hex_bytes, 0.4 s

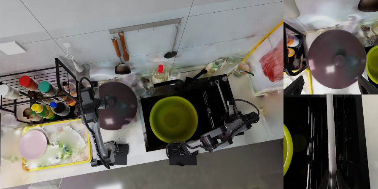R 537 1349 240, -7 84 54, 98 -3 17, 12. L -264 1111 279, 1 87 50, 100 -1 0, 93. Camera 1423, -2 97 26, 100 2 0

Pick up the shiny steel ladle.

9A67A366E77186F73AFFF800800800800800800000
